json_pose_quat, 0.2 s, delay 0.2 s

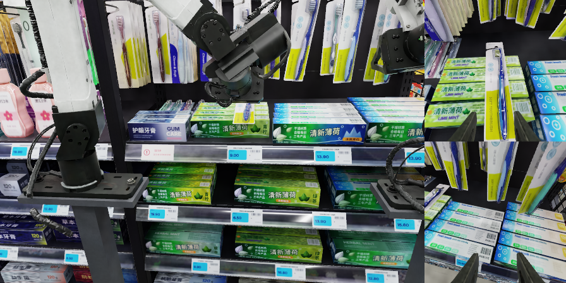R 189 -249 180, 89 15 -43, 20 -98 7, 42. L 233 31 110, 88 -3 -48, -4 -100 -1, 42. Camera -427 1 281, 91 14 -40, 13 -99 -5
{"right": {"position": [0.189, -0.249, 0.180], "rotation": [0.024, -0.838, -0.105, -0.536], "gripper": 0.042}, "left": {"position": [0.233, 0.031, 0.110], "rotation": [0.009, 0.860, -0.020, 0.510], "gripper": 0.042}}

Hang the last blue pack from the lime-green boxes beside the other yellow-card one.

{"right": {"position": [0.168, -0.267, 0.145], "rotation": [0.027, -0.883, -0.090, -0.460]}, "left": {"position": [0.282, 0.021, 0.099], "rotation": [0.005, 0.903, -0.017, 0.429]}}
